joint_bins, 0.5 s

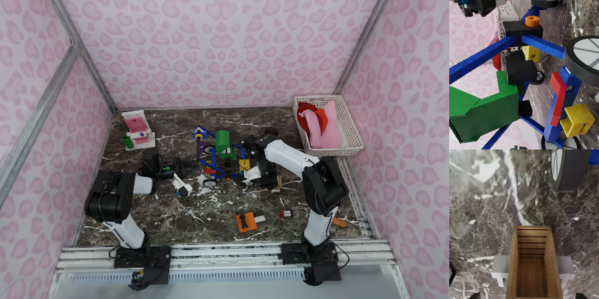R joints 31 104 75 -69 13 -57, 269 -183 81, -1 -26 -96, 100 -1 -1, 64. L joints -6 97 31 38 64 116, 318 118 115, 29 -93 -21, -6 20 -98, 0. Camera -178 11 986, 55 -1 -83, -2 -100 0

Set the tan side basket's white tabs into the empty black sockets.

127 129 121 137 128 127 172 128 128 128 128 128 128 0
